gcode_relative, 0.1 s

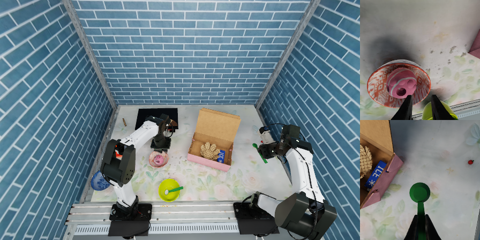R 248 -357 181, 45 12 -88, 25 -97 -1, 11. L 284 154 108, -6 -13 -99, -14 -98 14, 27. Camera -135 77 889, 64 -2 -77, -1 -100 1

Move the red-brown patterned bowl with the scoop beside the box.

T1 G91 G1 X0.0 Y0.0 Z0.0 A0.0 B0.0 C0.0 S0.0
T2 G91 G1 X-0.4 Y9.4 Z-1.4 A0.1 B0.0 C-0.8 S26.9
